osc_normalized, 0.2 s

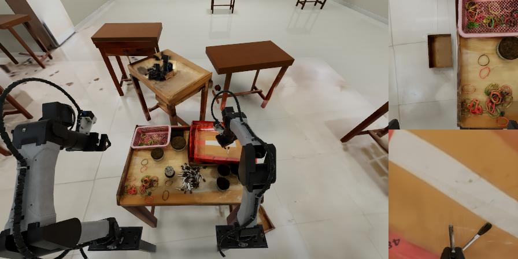R 408 -236 106, 15 5 -99, 45 -89 2, 6. L 282 317 304, 47 -1 -88, 0 -100 1, 93. Camera -81 -69 816, 65 -1 -76, -1 -100 0

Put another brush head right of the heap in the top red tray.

[0.002, 0.003, -0.032, -0.003, 0.004, -0.002, 1.00, 0.000, 0.000, 0.000, 0.000, 0.000, 0.000, -1.00]
